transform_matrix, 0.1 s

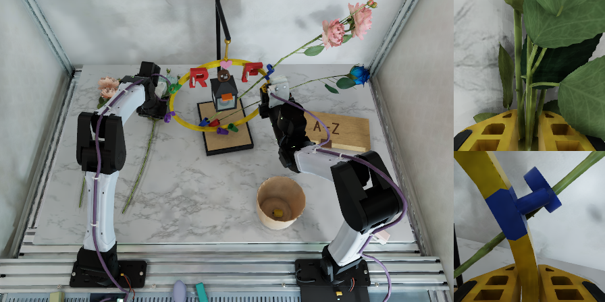R 478 -141 225, 98 19 -2, 19 -97 13, 10. L 532 225 14, 31 -2 -95, -13 -99 -2, 11. Camera -158 -9 950, 50 -1 -87, -1 -100 1
right matrix: -0.009 0.188 0.982 0.478 0.135 -0.973 0.187 -0.141 0.991 0.135 -0.016 0.225; gripper: 0.010
left matrix: 0.942 -0.134 0.307 0.532 -0.134 -0.991 -0.019 0.225 0.306 -0.023 -0.952 0.014; gripper: 0.011

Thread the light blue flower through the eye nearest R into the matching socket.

right matrix: -0.008 0.189 0.982 0.478 0.136 -0.973 0.189 -0.141 0.991 0.135 -0.018 0.225; gripper: 0.000
left matrix: 0.944 -0.134 0.302 0.531 -0.134 -0.991 -0.019 0.225 0.302 -0.022 -0.953 0.059; gripper: 0.000
